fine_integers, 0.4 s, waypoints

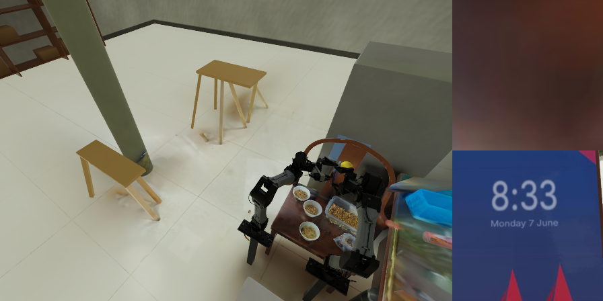R 278 -46 434, 55 77 -32, -29 -19 -94, 92. L 318 -39 423, 13 -98 15, -29 -18 -94, 77. Camera -623 10 1265, 61 41 -67, 55 -83 0
27806,-4646,43415,-17816,6956,-3330,9210,31782,-3895,42328,4331,-19083,22710,7676

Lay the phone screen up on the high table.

27520,-4683,43961,-17758,6814,-3502,8941,31619,-3753,42630,4296,-18988,22962,6023
